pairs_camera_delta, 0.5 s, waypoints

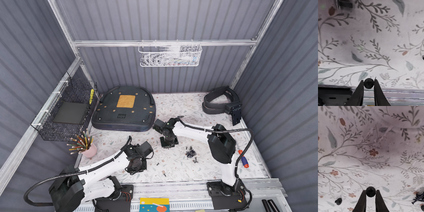R 59 258 871, 0 64 77, 98 -15 12, 14. L -113 362 788, 5 62 78, 99 -14 5, 14. Camera 881, -1 -64 -77

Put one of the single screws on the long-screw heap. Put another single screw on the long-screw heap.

R: position x=+211 y=-14 z=-10 rotation rx=-0.9 ry=-7.8 rz=+5.5 grip=-14 | L: position x=+178 y=-55 z=+31 rotation rx=+1.1 ry=+13.9 rz=+8.1 grip=-14
